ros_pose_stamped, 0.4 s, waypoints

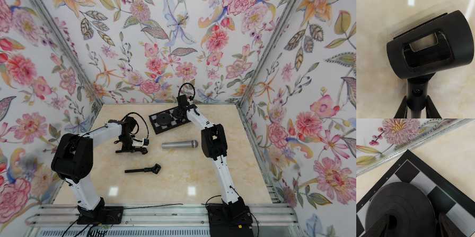R 608 -111 66, 66 -3 -75, -33 -91 -26, 62. L 333 224 23, 0 0 -100, -100 -10 0, 25. Camera -56 -59 796, 64 0 -77, 0 -100 0
right_pose: {position: {x: 0.6085, y: -0.1110, z: 0.0658}, orientation: {x: -0.913, y: 0.207, z: -0.345, w: 0.065}}
right_gripper: {position: 0.0616}
left_pose: {position: {x: 0.3330, y: 0.2239, z: 0.0234}, orientation: {x: -0.740, y: 0.673, z: 0.001, w: 0.000}}
left_gripper: {position: 0.0246}

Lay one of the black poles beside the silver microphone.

right_pose: {position: {x: 0.5980, y: -0.1347, z: 0.1074}, orientation: {x: -0.905, y: 0.221, z: -0.359, w: 0.061}}
right_gripper: {position: 0.0948}
left_pose: {position: {x: 0.3332, y: 0.2219, z: 0.0086}, orientation: {x: -0.735, y: 0.678, z: 0.007, w: -0.005}}
left_gripper: {position: 0.0000}
